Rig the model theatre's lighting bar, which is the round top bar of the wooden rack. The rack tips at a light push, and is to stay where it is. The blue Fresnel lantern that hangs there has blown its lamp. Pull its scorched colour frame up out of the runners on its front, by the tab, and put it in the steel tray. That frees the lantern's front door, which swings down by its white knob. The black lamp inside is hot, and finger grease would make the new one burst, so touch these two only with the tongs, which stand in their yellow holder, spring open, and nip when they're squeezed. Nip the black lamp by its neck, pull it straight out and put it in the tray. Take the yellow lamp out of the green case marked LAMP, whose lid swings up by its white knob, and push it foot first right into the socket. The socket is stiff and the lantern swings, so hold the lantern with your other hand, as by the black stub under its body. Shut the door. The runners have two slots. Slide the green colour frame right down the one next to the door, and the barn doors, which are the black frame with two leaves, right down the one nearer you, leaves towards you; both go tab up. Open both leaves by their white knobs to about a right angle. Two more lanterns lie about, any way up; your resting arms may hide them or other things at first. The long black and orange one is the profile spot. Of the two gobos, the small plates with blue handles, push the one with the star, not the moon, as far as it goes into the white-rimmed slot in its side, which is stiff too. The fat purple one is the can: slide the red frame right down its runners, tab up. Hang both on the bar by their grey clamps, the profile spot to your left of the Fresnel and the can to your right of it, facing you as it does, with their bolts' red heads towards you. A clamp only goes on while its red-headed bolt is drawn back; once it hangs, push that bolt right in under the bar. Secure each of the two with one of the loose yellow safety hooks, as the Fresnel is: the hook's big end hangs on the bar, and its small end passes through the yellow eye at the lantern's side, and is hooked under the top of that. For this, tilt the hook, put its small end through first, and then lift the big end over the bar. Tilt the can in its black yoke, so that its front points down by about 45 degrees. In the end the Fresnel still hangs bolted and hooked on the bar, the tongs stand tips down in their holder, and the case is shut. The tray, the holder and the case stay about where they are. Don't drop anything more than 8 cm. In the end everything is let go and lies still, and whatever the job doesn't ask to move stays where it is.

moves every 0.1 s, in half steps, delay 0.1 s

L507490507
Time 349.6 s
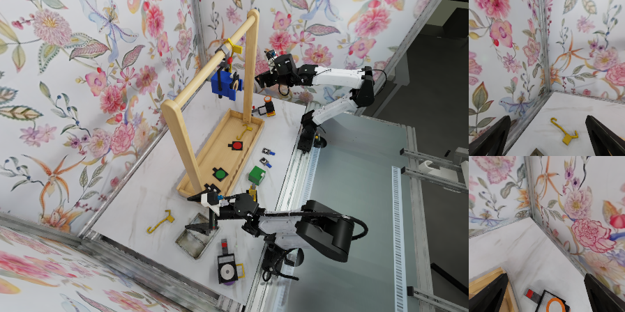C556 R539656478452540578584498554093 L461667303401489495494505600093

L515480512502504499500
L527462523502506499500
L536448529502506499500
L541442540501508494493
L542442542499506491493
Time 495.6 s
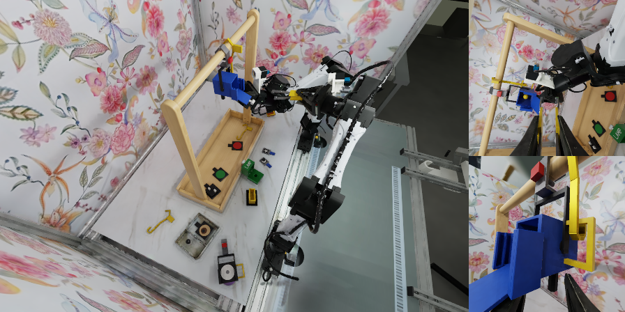C556 R498620399419453463459499591045 L553612385432519570539591513023

R484548516499506481500 L508562494503492469500
R482550517499506481500 L504568492504490463500
R482550517499506481500 L495578489506488458500
R482550517499506481500 L487588484506484455500
R482550517499506481500 L475598481503482455500
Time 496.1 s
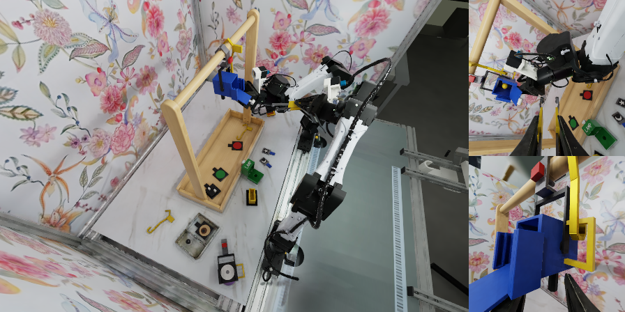C556 R498620399419453463459499591045 L554625383434532568559578521023

R482548517499506481500 L465594473504478452500
R484544516499504484500 L464556476506482462500
R486532512498504487500 L463550474509480463500
R489526509499504488500 L462558472509480463500
R488524508499502488500 L466554477504482471500
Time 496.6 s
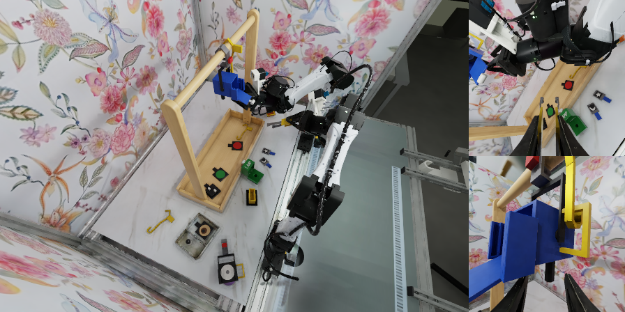C556 R498623400418456464460499592045 L548640378436546561573562530023

R488524508499502488500 L464554478505480468500
R490524507498502489500 L461556478507478464500
R490522507498502489500 L464552478506480469500
R490522507498502489500 L462552475506478469500
R490522507498502489500 L462554475507476467500
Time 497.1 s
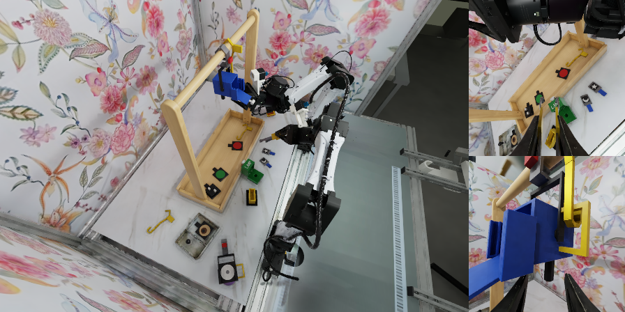C556 R497624401417456464460499592045 L541650372438557554578546541023

R490522507498502489500 L467548479504478473500
R490522507498502489500 L463550474504476471500
R492520506499502491500 L462554472505474468500
R492516506500502493500 L466546475502478474500
R496508505 L465548473504474473495
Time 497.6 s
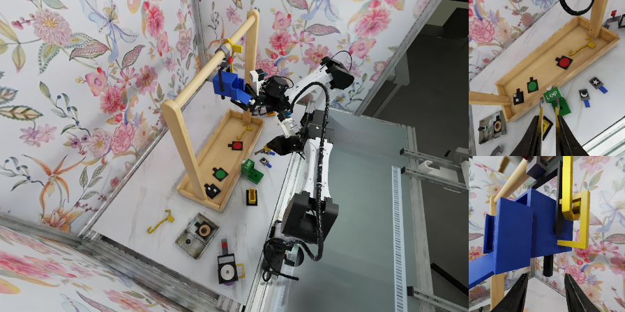C556 R497626401416459464460501592045 L533661366441567545577531555023

R498504504 L464552471504472471495
R499502503 L454562461502464467500
L454560456501462466500
L461554459502460467500
L465554458502460467500
